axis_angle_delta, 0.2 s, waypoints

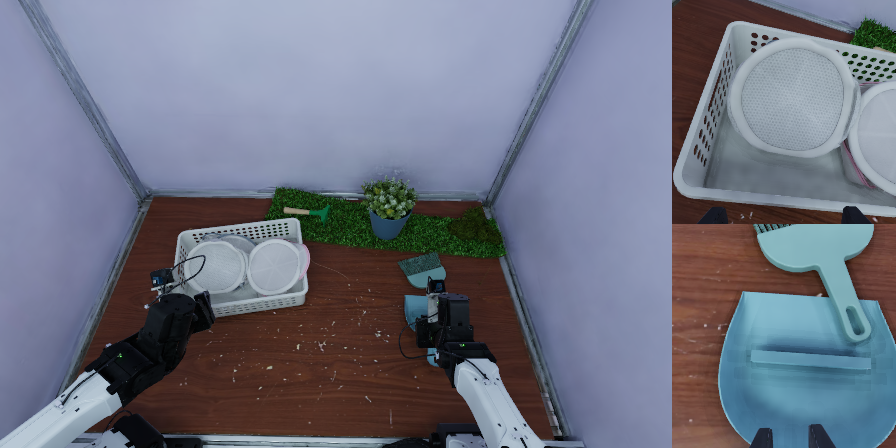R 274 -301 70, 62 0 -78, 3 -100 2, 22. L 272 241 173, 85 11 -52, 23 -95 19, 59. Camera -107 -77 907, 63 1 -77, 2 -100 0

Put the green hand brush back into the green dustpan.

right position: 4.8 -1.0 1.1; rotation: 0.06 0.19 0.98 8.5; gripper: 3.4
left position: 0.0 0.0 0.0; gripper: 5.9
